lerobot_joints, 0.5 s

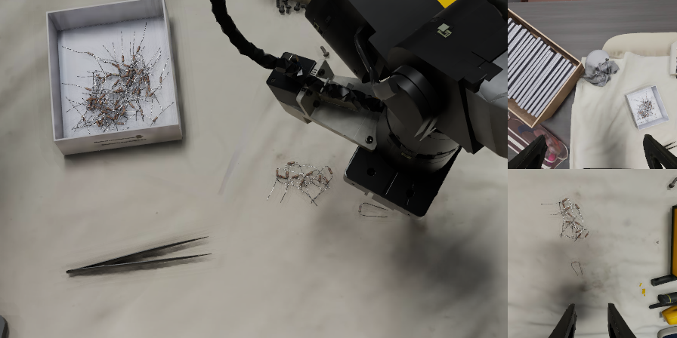R joints 49 93 66 -58 1 -22, 200 -86 79, 7 4 -100, 94 -32 6, 31. L joints 13 76 99 -83 5 12, 274 358 309, 50 1 -87, 0 -100 -2, 93. Camera -66 -36 797, 32 8 -94, 19 -98 -2
{"right_j1.pos": 49.1, "right_j2.pos": 93.3, "right_j3.pos": 65.8, "right_j4.pos": -57.7, "right_j5.pos": 1.5, "right_j6.pos": -22.1, "right_grip.pos": 33, "left_j1.pos": 12.8, "left_j2.pos": 76.0, "left_j3.pos": 98.5, "left_j4.pos": -83.1, "left_j5.pos": 5.5, "left_j6.pos": 11.9, "left_grip.pos": 100}

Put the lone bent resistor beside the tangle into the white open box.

{"right_j1.pos": 51.3, "right_j2.pos": 99.3, "right_j3.pos": 65.0, "right_j4.pos": -54.7, "right_j5.pos": 0.7, "right_j6.pos": -27.7, "right_grip.pos": 32, "left_j1.pos": 12.8, "left_j2.pos": 76.0, "left_j3.pos": 98.5, "left_j4.pos": -83.1, "left_j5.pos": 5.5, "left_j6.pos": 11.9, "left_grip.pos": 100}
